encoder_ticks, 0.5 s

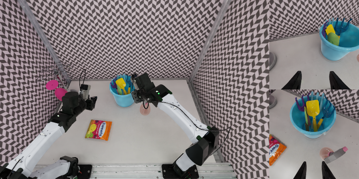R joints 36 90 95 -52 6 5, 352 -63 290, 59 32 -74, 48 -87 1, 28. L joints -14 62 50 -14 0 0, 357 212 258, 86 -23 -45, -26 -97 0, 50. Camera -107 -58 881, 64 1 -77, 0 -100 -1
2463,3076,3131,1453,2114,2107,28,1884,2752,2620,1886,2046,2053,50

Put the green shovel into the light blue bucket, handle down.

2441,3000,3082,1417,2091,2085,28,1884,2752,2620,1886,2046,2053,50
